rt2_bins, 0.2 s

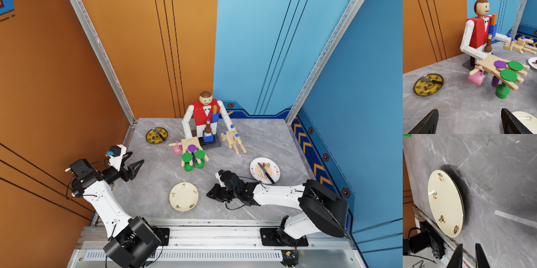R 171 21 61, 15 70 -70, -1 -70 -71, 15. L 249 339 284, 80 -55 -24, -57 -82 -1, 71. Camera -123 55 885, 64 1 -77, 0 -100 -1

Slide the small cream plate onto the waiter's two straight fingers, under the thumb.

0 128 132 125 134 134 126 215 128 128 128 128 128 128 63
